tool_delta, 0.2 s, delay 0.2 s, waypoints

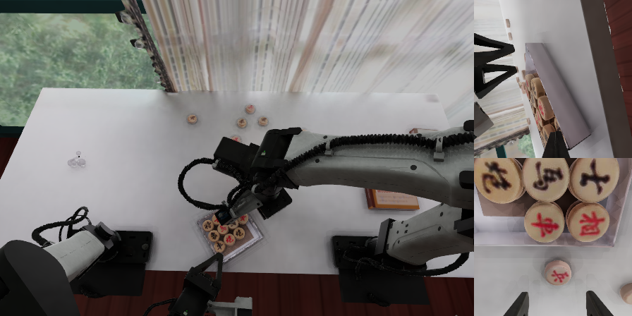R 53 574 148, 0 100 0, -54 0 84, 48. L -48 585 17, 43 44 79, -22 90 -38, 0. Camera 614, -1 91 41, 100 1 0

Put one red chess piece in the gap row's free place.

R502498515501500501501 L499503500498498498500
